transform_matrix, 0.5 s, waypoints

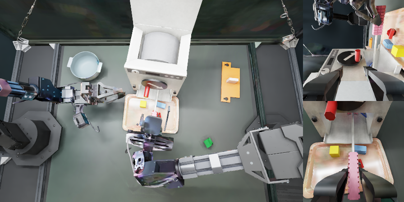R 57 4 72, 70 -12 -70, -16 -99 1, 18. L 148 115 141, 4 -100 0, 1 0 -100, 39. Camera -5 0 703, 22 2 -98, 1 -100 -1
right matrix: 0.696 -0.156 0.701 0.057 -0.103 -0.988 -0.117 0.004 0.711 0.010 -0.703 0.072; gripper: 0.018
left matrix: -0.999 0.015 0.036 0.148 -0.036 0.001 -0.999 0.115 -0.015 -1.000 0.000 0.141; gripper: 0.039

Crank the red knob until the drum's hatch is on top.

right matrix: 0.700 -0.167 0.695 0.086 -0.115 -0.986 -0.121 -0.002 0.705 0.005 -0.709 0.072; gripper: 0.000
left matrix: -0.999 0.016 0.036 0.148 -0.036 0.001 -0.999 0.115 -0.016 -1.000 -0.001 0.141; gripper: 0.040
